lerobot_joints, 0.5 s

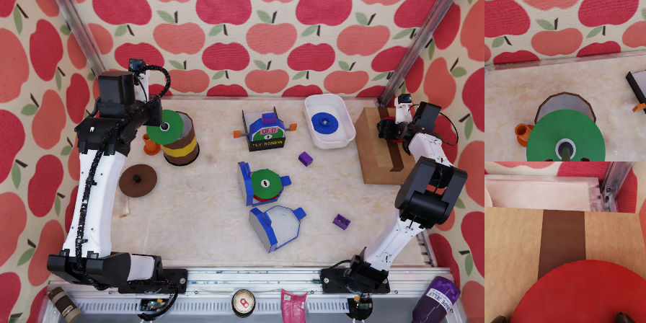R joints -26 111 82 -15 -17 -18, 499 -488 145, 74 -4 -67, -2 -100 4, 70. L joints -4 78 98 -54 0 1, 378 278 390, 83 -6 -56, -9 -100 -2, 20. Camera -141 50 963, 51 -1 -86, 0 -100 1
{"right_j1.pos": -25.6, "right_j2.pos": 111.1, "right_j3.pos": 82.0, "right_j4.pos": -14.6, "right_j5.pos": -17.1, "right_j6.pos": -18.2, "right_grip.pos": 74, "left_j1.pos": -4.0, "left_j2.pos": 78.1, "left_j3.pos": 98.4, "left_j4.pos": -54.1, "left_j5.pos": -0.1, "left_j6.pos": 1.2, "left_grip.pos": 21}

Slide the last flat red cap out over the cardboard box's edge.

{"right_j1.pos": -29.4, "right_j2.pos": 102.9, "right_j3.pos": 72.0, "right_j4.pos": -21.5, "right_j5.pos": -18.5, "right_j6.pos": -21.6, "right_grip.pos": 75, "left_j1.pos": -4.0, "left_j2.pos": 78.1, "left_j3.pos": 98.4, "left_j4.pos": -54.1, "left_j5.pos": -0.1, "left_j6.pos": 1.2, "left_grip.pos": 0}
